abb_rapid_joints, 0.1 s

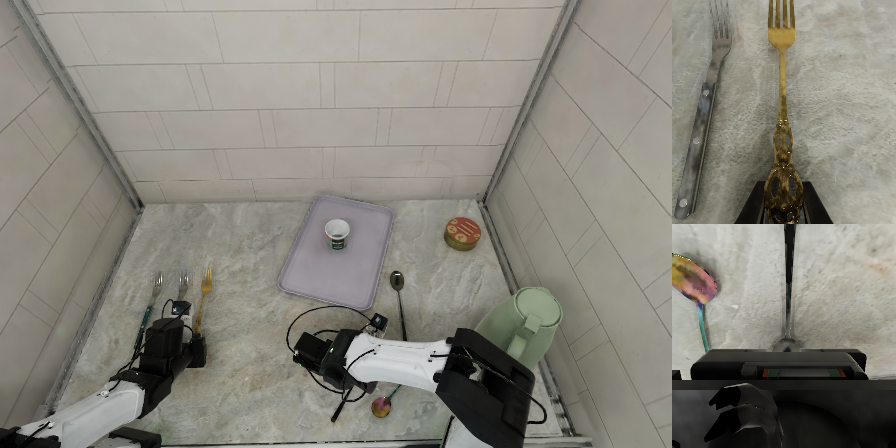R joints 60 93 51 -52 30 95, 193 -134 48, 41 -29 -87, 55 83 -1, 31. L joints -11 63 11 7 -9 -8, 267 272 30, 71 0 -70, 0 -100 -1, 24. Camera -110 -64 889, 65 -1 -76, -2 -100 0
T_ROB_R: MoveAbsJ [59.9,92.7,51.1,-51.8,29.6,94.8], vmax, fine, tool0;
T_ROB_R: g_MoveTo 31.1;
T_ROB_L: MoveAbsJ [-11.4,63.4,11.3,7.0,-9.3,-7.7], vmax, fine, tool0;
T_ROB_L: g_MoveTo 24.1;

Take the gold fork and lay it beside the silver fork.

T_ROB_R: MoveAbsJ [61.9,96.7,48.5,-46.3,29.1,96.7], vmax, fine, tool0;
T_ROB_R: g_MoveTo 32.3;
T_ROB_L: MoveAbsJ [-13.0,67.7,8.5,14.0,-10.4,-8.9], vmax, fine, tool0;
T_ROB_L: g_MoveTo 0.0;
